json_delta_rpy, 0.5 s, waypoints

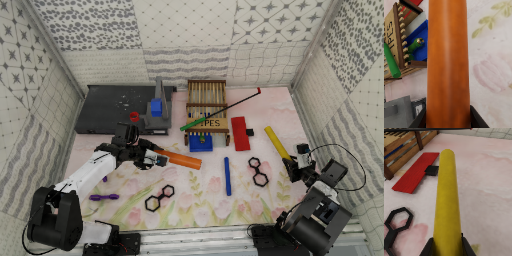R 265 -386 82, 84 27 -47, 29 -96 -3, 30. L 297 129 120, 30 -63 -72, -78 28 -56, 42. Camera -138 5 928, 57 -1 -82, -5 -100 -2

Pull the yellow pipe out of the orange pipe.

{"right": {"position": {"x": 3.2, "y": -17.8, "z": -57.4}, "rotation": {"roll": -1.5, "pitch": 0.5, "yaw": -5.8}, "grip": 0.00}, "left": {"grip": 0.00}}
